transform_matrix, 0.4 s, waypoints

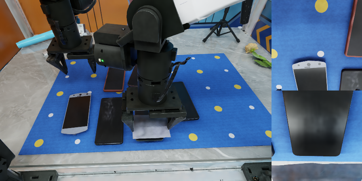R 105 -6 70, -11 1 -99, 1 -100 -2, 78. L 285 186 105, 8 0 -100, 0 -100 0, 81. Camera -108 26 392, 72 0 -70, -3 -100 -3
right matrix: 0.994 0.015 -0.111 0.105 0.016 -1.000 0.013 -0.006 -0.111 -0.015 -0.994 0.070; gripper: 0.078
left matrix: 0.997 0.002 0.077 0.285 0.002 -1.000 0.004 0.186 0.077 -0.004 -0.997 0.105; gripper: 0.081

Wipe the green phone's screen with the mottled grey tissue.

right matrix: 0.994 0.012 -0.113 0.105 0.016 -0.999 0.035 -0.006 -0.112 -0.036 -0.993 0.081; gripper: 0.067
left matrix: 0.997 0.002 0.078 0.285 0.002 -1.000 0.004 0.186 0.078 -0.004 -0.997 0.105; gripper: 0.080
